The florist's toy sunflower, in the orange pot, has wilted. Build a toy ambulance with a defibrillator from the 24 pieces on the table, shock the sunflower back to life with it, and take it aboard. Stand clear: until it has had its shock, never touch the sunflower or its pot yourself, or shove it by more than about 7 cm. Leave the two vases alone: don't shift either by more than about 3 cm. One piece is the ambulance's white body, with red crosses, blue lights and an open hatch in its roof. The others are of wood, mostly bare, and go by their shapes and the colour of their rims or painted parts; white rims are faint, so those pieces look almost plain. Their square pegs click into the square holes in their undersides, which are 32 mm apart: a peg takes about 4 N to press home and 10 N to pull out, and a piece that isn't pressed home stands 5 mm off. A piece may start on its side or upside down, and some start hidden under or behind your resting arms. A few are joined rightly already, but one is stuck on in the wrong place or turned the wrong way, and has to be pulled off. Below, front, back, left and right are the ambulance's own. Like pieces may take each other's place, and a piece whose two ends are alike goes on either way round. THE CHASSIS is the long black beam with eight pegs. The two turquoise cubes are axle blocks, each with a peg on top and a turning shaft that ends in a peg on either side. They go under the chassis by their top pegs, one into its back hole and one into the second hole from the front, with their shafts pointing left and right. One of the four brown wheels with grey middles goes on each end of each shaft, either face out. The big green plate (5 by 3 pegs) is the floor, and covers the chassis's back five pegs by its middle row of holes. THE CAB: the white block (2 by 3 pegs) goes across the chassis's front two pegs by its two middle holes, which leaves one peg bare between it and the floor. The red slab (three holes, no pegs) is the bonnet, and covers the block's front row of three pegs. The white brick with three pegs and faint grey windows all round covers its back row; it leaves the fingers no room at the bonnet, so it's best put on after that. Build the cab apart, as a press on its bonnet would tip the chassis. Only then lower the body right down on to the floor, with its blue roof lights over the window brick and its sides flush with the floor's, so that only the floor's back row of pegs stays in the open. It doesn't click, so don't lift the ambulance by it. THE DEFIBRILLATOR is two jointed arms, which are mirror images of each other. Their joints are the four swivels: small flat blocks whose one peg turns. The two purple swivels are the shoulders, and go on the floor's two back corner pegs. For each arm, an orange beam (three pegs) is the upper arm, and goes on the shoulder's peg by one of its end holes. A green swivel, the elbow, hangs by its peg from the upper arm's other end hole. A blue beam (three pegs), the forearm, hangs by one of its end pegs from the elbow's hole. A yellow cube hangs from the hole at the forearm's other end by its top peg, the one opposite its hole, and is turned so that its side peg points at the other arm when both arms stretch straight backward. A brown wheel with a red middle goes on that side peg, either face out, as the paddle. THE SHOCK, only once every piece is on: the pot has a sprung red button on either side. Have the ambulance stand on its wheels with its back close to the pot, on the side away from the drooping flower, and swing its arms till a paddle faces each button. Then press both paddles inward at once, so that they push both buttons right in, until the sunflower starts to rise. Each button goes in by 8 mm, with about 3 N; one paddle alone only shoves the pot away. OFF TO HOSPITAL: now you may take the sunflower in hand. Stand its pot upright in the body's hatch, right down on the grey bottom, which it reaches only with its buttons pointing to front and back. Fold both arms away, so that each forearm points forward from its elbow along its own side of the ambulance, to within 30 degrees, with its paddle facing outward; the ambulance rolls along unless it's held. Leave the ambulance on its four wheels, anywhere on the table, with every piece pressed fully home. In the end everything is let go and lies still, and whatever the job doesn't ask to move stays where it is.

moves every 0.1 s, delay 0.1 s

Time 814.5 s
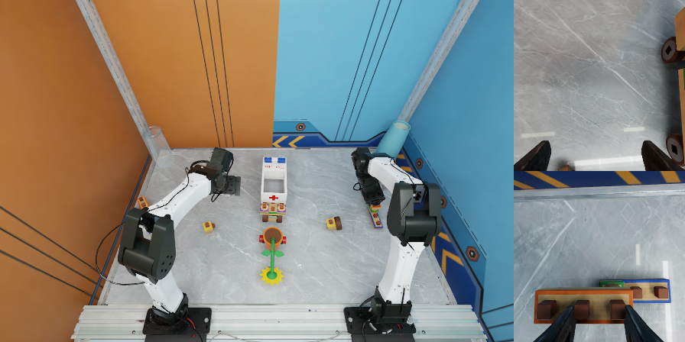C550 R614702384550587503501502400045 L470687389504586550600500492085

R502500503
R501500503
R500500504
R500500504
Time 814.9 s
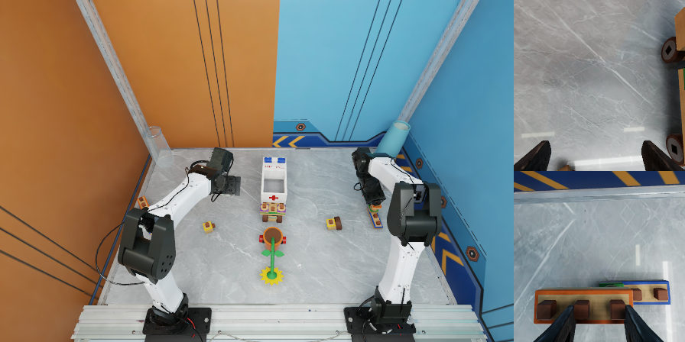C550 R615702384550587503501502400045 L470687389504586550600500492085

R500500504
R500500504
R500500504
R500500504
R500500504
R500501503
R500502501
R500503500
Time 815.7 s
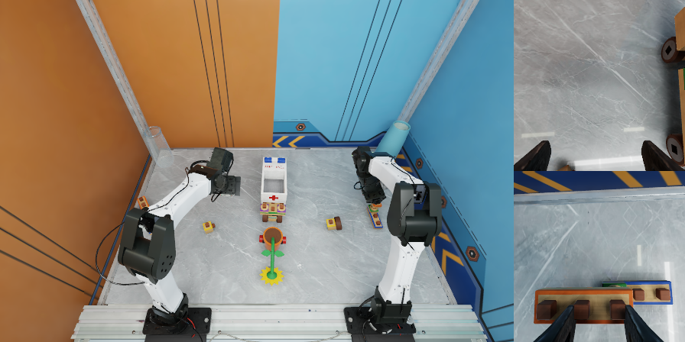C550 R615701385550586504501504400045 L470687389504586550600500492085

R500503500
R500503500
R500503500
R500503500
R500504500
R500503500
R500503499
R500504499
R500504499
R500504499
R500504499
R500504499
R500504499
R500504499
R500503499
R500503499
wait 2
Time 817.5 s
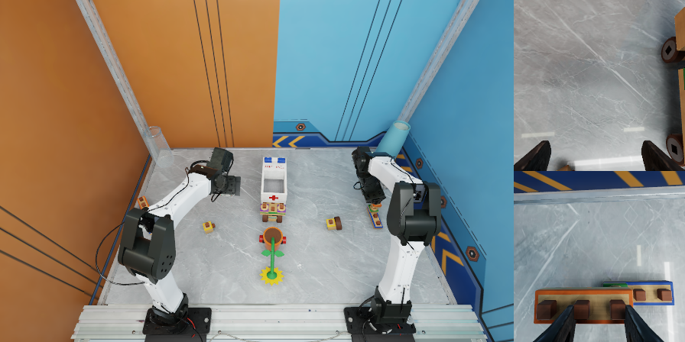C550 R615701385550586504502503400045 L470687389504586550600500492085

hold
R499501498
R499501497
R499501497
R499501497
R499501497
R499501497
R499500497
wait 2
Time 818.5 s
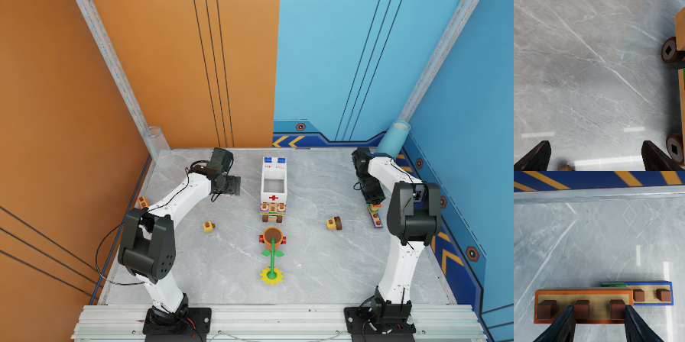C550 R615702384550586503502502400045 L470687389504586550600500492085

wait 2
R500501499499500499490
R500502499
R500504499
R501507499498500500490
R500508499
R499510499498500501490
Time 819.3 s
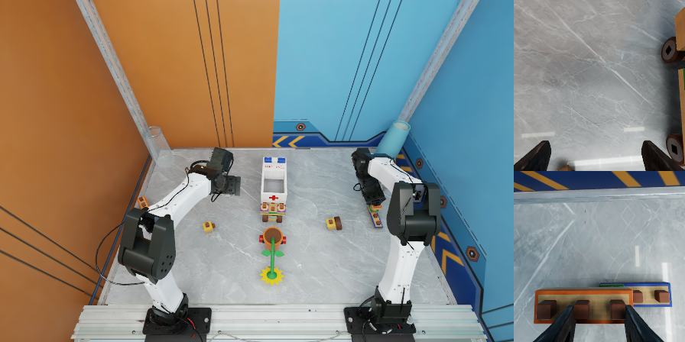C550 R615702384551586502502502400045 L470687389504586550600500492085

R498511499
R498513498497500502490
R498513499497500502490
R498513499497500502490
R495518498496500503490
R494524497495500505490
R491531495494501507490
R488537492492501509490
R487537492492501509490
R487537492493501509490
R488537492493501509490
R491530495494501507490
R494523496495500505490
R496517498497500503490
R498511501498500501490
R498511501
R498511501
R499511501
R498511501
R498511501
R498512501
R499511501
R499511500
R498511501
R498511501
R498511501
R499511500
R499511500
R498507501
R496504502
R496504502
R496503502
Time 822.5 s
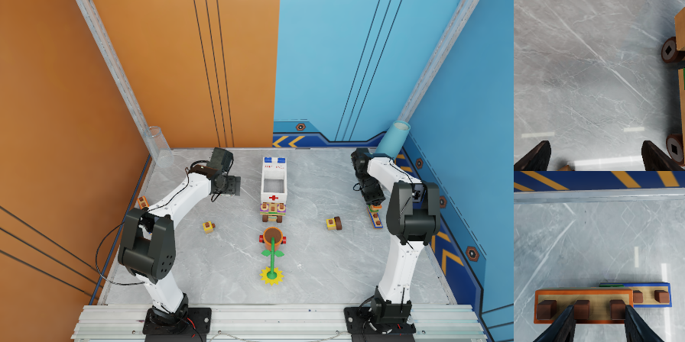C550 R615702384551586501502501400045 L470687389504586550600500492085

R497503502
R496503502
R496504502
R496504503
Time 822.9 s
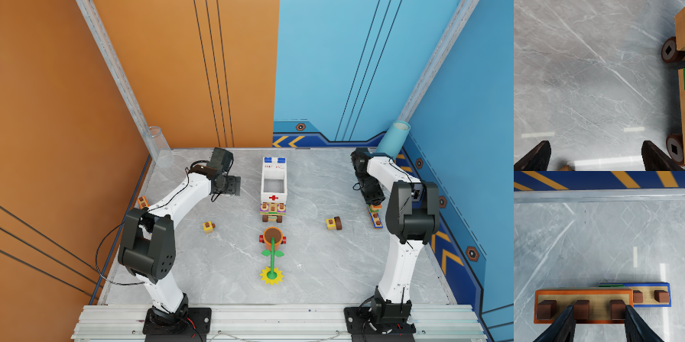C550 R615702384551586501502500400045 L470687389504586550600500492085

R495504503
R495504503
R495505503
R496505503
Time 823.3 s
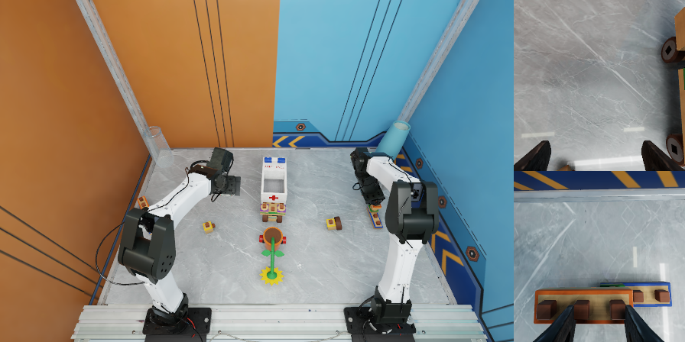C550 R615703384551586500502499400045 L470687389504586550600500492085

R496502503
R496499503
R496499503
R496499503
R496499503
R496499503
R496499503
R496499503
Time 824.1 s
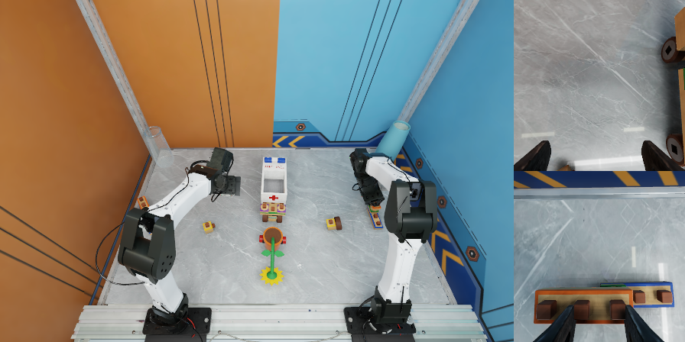C550 R615704384551586500501499400045 L470687389504586550600500492085

R496500502
R497500501
R498500501
R498500501
R498500501
R498500501
R498500501
R498500501
hold
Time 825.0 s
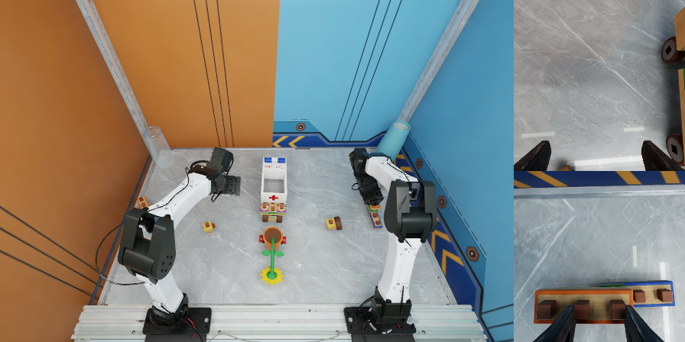C550 R614704385551586500501500400045 L470687389504586550600500492085

hold
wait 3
R497509497500499502490
R495518495500498504490
R493524493498498506490
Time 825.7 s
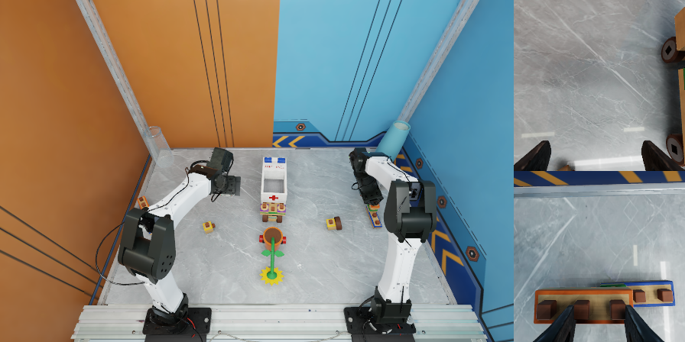C550 R614705385550586501501500400045 L470687389504586550600500492085

R490526491497499508490
R489529489495500509490
R487534486493500511490
R487534486493500511490
R487534486493500511490
R491525489495500508490
R495517492497500506490
R498509495499500503490
R501501498501500501490
R501502498
R501502498
R500502498
R500502498
R500502499
R500503498
R501503498
R500502498
R500503498
R500502498
R500502498
R501503498
R500502498
R500503498
R500503498
R500502498
R500502498
R501502498
R500502498
R500503498
R501502498
R500502498
R500503498
R501502498
R500502498
R498507497500499503490
R495513495499498505490
R493518493498499507490
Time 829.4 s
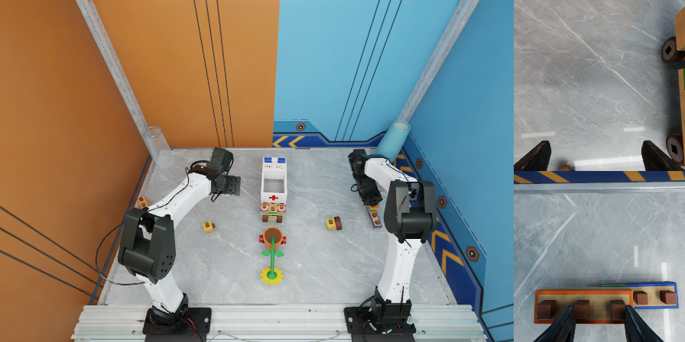C550 R614705385551586502503500400045 L470687389504586550600500492085

R491524490496499508490
R489529489495500510490
R487534486493500511490
R486534486493500509490
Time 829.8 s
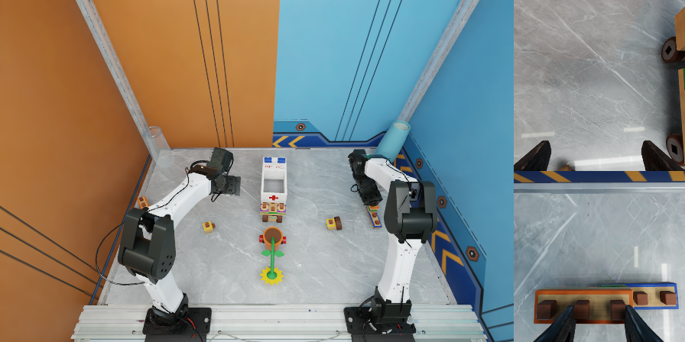C550 R614705385551586502504500400045 L470687389504586550600500492085

R485535486494500506490
R485535487493501506490
R486535488492501507490
R487535489490502510490
R488534491490502512490
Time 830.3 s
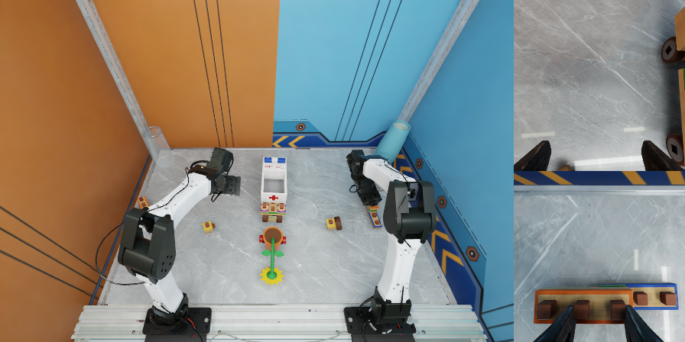C550 R613705385553585502505500400045 L470687389504586550600500492085

R489533490491502516490
R490532487493502519490
R488532486495501519490
R486532486497500517490
